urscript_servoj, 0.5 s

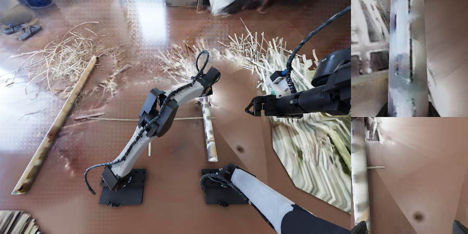R joints -28 73 76 -74 -8 -24, 242 -333 227, 34 -2 -94, -5 -100 0, 92. L joints -44 151 130 -32 -10 -46, 489 -193 37, 55 -29 -79, -1 -94 34, 40. Camera 56 -6 557, 43 0 -90, 0 -100 0
servoj([-0.4964, 1.2782, 1.3213, -1.2928, -0.1399, -0.4157]) # right
rq_move(4) # right
servoj([-0.7626, 2.6380, 2.2766, -0.5598, -0.1676, -0.7943]) # left
rq_move(146) # left

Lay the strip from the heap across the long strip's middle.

servoj([-0.6190, 1.3284, 1.3773, -1.2905, -0.2272, -0.5849]) # right
rq_move(3) # right
servoj([-0.7732, 2.7066, 2.2857, -0.4640, -0.2496, -0.8134]) # left
rq_move(255) # left
